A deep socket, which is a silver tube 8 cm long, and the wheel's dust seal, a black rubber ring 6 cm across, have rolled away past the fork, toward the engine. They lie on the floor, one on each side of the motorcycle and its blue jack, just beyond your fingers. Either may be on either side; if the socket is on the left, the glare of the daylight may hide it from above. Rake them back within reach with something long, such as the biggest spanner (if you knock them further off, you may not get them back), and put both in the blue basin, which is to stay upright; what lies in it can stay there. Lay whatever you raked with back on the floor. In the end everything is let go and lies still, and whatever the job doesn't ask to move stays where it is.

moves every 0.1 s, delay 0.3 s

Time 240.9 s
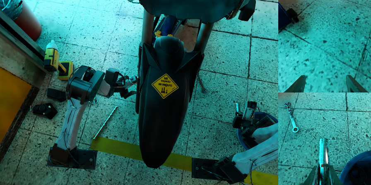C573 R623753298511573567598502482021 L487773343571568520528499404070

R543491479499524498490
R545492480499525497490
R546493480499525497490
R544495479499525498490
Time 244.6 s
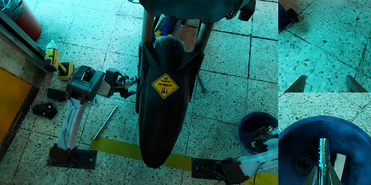C573 R657764273551579534555500417021 L487773343571568520528499404070

R502497500
R502497500
R502497500
R502497500
R501498500
R501498500
R501498500
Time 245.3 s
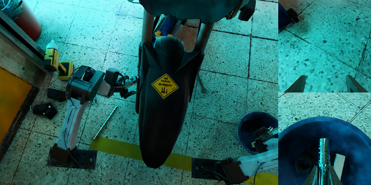C573 R658764273552578534555500416021 L487773343571568520528499404070

R501498500
R501498500
R501498500
R501498500
hold
R501498500
hold
R504507502
R506515505
R506525504
R498535501
R493536499499500504490
R493532499499500503490
R495526500
R495524500
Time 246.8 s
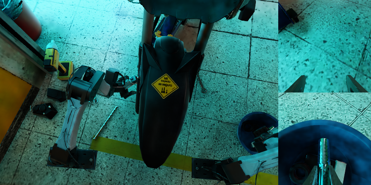C573 R661770274554577535555499416021 L487773343571568520528499404070

R493519499
R493514499
R493509500499499502522
R494508500499499502522
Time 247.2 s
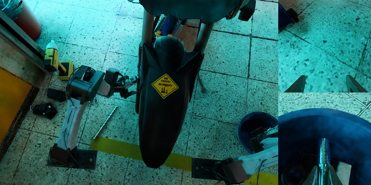C573 R661775274554577535554500416021 L487773343571568520528499404070

R494508500499499502517
R494508500
R498499502500499500500
R502490503501499499500
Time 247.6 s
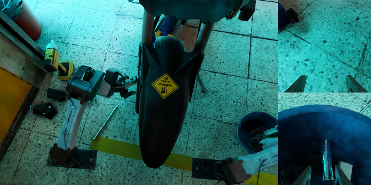C573 R661777274554577534554500416041 L487773343571568520528499404070

R502478503
R502467503
R503460503500499499510
R501460502500499499510
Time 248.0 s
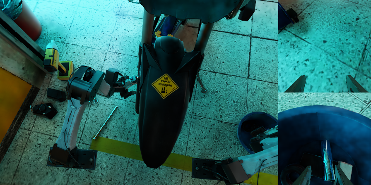C573 R661776274554577534554500416041 L487773343571568520528499404070

R499462501500499500515
R497464501500499500511
R498464501500499500515
R497463501500499500511
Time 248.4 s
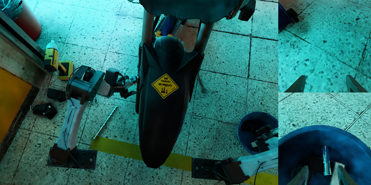C573 R663764275555576535554499416053 L487773343571568520528499404070

R497465500500499500514
R498467501500499499510
R497480500500499500505
R496491500
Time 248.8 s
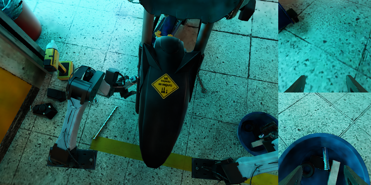C573 R663752275554576535554500416072 L487773343571568520528499404070

R493500499
R493502499
R494501499
R494501499
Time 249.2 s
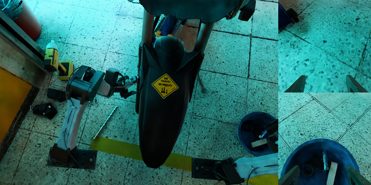C573 R664744275556575535554499416079 L487773343571568520528499404070

R494501499
R494501499
R494501499
R495500500
R498499501
hold
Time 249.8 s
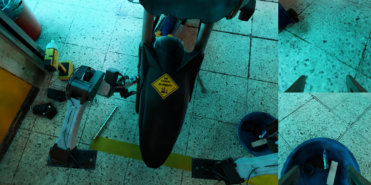C573 R663745275555576535554499416079 L487773343571568520528499404070

hold
hold
hold
hold
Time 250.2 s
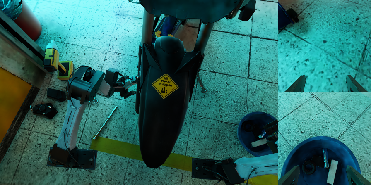C573 R663745275555576535554499416079 L487773343571568520528499404070

hold
hold
hold
hold
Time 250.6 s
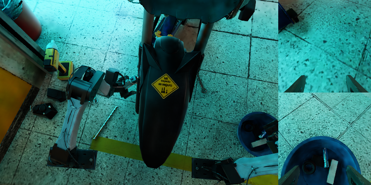C573 R663745275555576535554500416079 L487773343571568520528499404070

hold
hold
hold
hold
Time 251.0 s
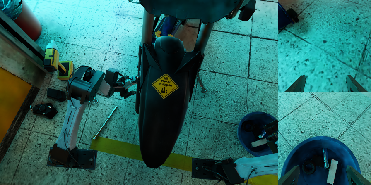C573 R663745275555576535554500416079 L487773343571568520528499404070

hold
hold
hold
hold
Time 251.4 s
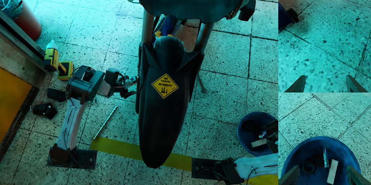C573 R663745275554576535554500416079 L487773343571568520528499404070

done
